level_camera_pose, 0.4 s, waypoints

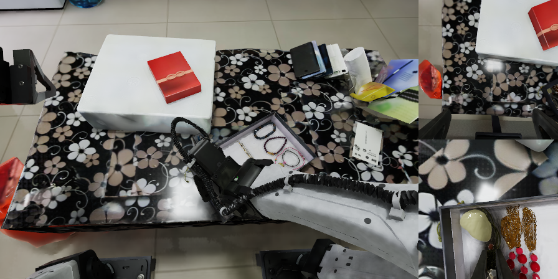R 11 543 171, -20 90 39, 89 0 46, 10. L -288 252 209, -3 89 45, 100 -1 8, 94. Camera 566, 1 89 46, 100 -2 0
R503636293480590539589500546010 L428563302497589545600499508094

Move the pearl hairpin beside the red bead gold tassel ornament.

R505627293481590538589500546019
